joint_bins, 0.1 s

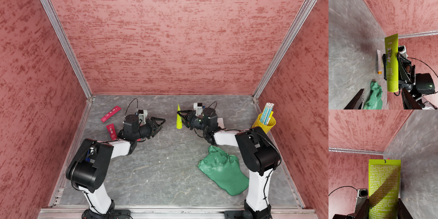R joints 21 116 61 42 -31 75, 467 -24 148, 58 79 -20, 1 -26 -97, 35. L joints -17 100 45 38 37 -70, 404 73 155, 55 -80 -25, 1 -29 96, 51. Camera -113 64 898, 64 0 -77, 0 -100 1

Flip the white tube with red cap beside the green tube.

124 124 131 107 131 111 0 130 124 134 105 123 143 139
